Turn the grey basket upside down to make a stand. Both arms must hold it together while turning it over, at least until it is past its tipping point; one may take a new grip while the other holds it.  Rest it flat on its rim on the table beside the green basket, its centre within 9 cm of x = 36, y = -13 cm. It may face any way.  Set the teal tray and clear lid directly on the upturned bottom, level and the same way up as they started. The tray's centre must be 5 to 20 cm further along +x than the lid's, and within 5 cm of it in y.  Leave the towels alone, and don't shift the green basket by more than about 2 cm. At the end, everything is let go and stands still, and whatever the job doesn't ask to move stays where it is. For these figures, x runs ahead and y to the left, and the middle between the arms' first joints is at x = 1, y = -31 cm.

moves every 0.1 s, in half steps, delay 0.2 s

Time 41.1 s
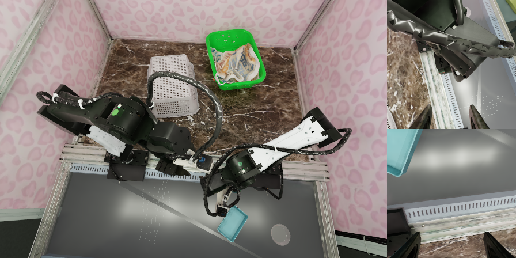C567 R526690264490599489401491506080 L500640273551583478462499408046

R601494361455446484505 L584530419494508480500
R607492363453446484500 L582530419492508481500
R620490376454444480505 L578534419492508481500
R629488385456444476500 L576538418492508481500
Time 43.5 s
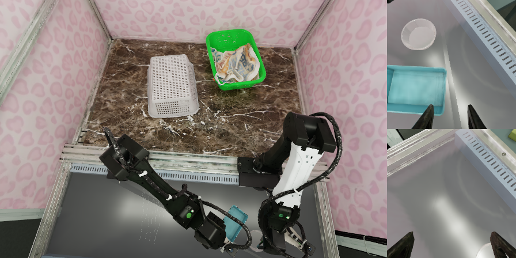C567 R584702224550577460436501423095 L524701223550579464441501419041

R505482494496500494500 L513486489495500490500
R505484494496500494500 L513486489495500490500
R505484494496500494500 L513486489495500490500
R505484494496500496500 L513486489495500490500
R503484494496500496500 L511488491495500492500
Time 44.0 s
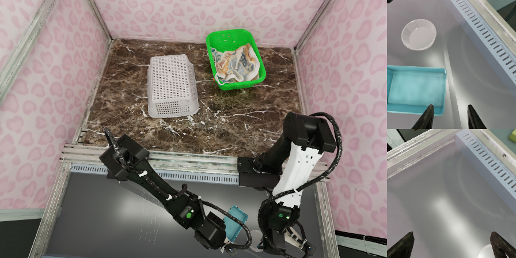C567 R584702224550577460436501423095 L525700223551578464441501419041

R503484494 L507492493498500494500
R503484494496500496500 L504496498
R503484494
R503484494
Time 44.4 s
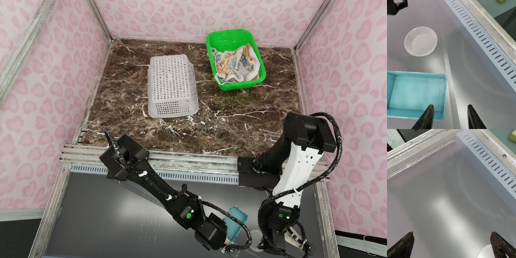C567 R585702224550577460436501423095 L526699222553576463441501419041

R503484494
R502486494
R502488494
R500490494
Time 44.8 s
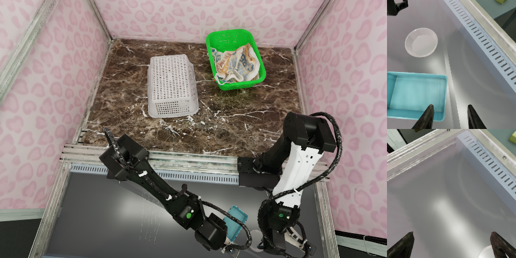C567 R585701223551576460437502423095 L526699222554576463441502419041

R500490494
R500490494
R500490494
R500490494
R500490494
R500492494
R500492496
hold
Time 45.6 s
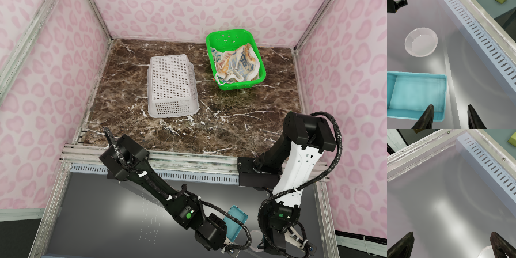C567 R585701223551575459437501423095 L526699222554576463441502419041

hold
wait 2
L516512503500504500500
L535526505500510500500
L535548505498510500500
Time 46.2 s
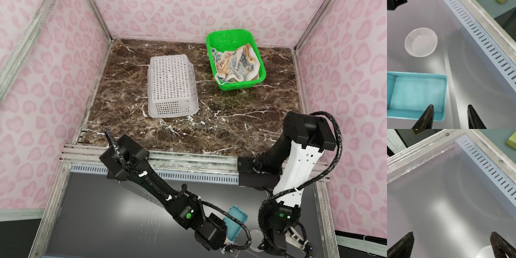C567 R585700223551575458436501423095 L526699222554576463441502419041

L528560502498506500500
L524540498494504497500
L514528495494502497500
L510518497494502498500
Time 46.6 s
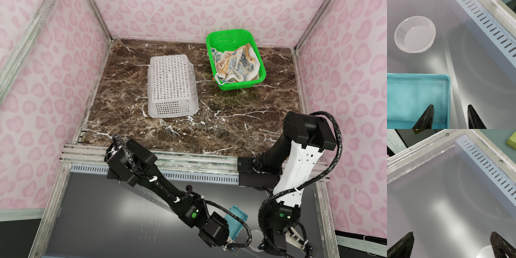C567 R585700223551575459436501423095 L529710223552577463438504421041

L508512495494502498500
L508506497
L506504500
L504504502496500500495
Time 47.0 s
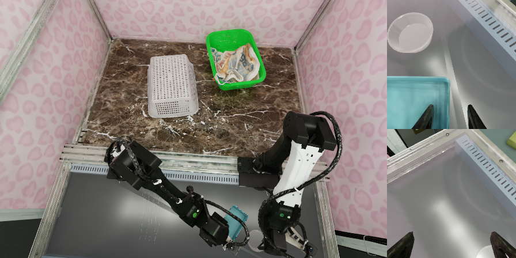C567 R585700223551575459436501423095 L529712222552576462438503422041

L504504502496500502495
L502504502498500502492
L504504502498500502492
L504504502498500502492
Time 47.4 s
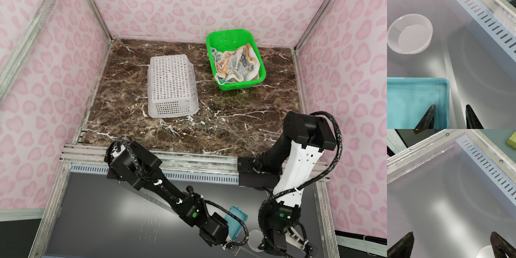C567 R585700223551575459436501423095 L530712222553576461438503422033

L504504504498500502492
L504502504498500502492
L504502504498500502492
L504502504498500502492
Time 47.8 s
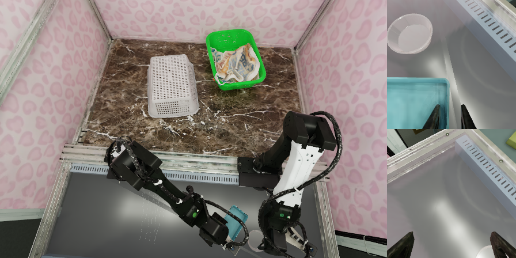C567 R585700223551575459436501423095 L530712222553576461438503422023

L504504504498500502492
L504504504498500502493
L502502502498500502494
L502502502498500502495
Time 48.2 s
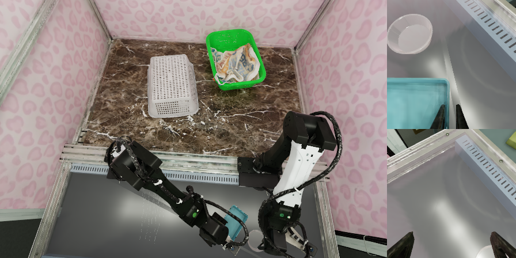C567 R585700223551575459436501423095 L530712222553575461438503422011

L502504502498500502495
L502504502498500502495
L502504502
L500504502
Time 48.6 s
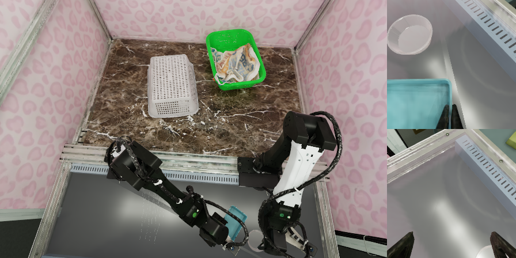C567 R585700223551575459436501423095 L530712222553575461437504422005

L504478502498500504506
L506450500
L506400505498498504500
L507350513496494502500
L508320553494484500500
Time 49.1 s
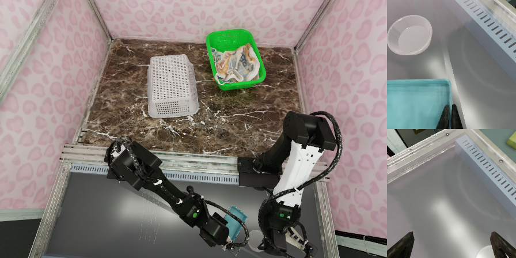C567 R585700223551575459436501423095 L530711222551577462437504423005

L511302591490474495500
R490500497502500502500 L505324632490464495500
R478500496504500504500 L496356653492458497500
R457500491507500509500 L477396664496456500500
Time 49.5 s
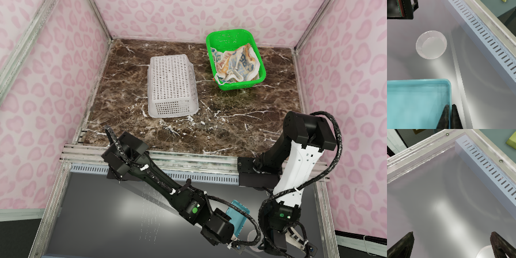C567 R585699222551575459437501423095 L531686234556576465445502416005

R441508495513500513500 L462426668498454504500
R432514498517500515500 L452442669498452504500
R426518502520500518500 L448442669496450500500
R424524508522498520500 L450446671496444498500
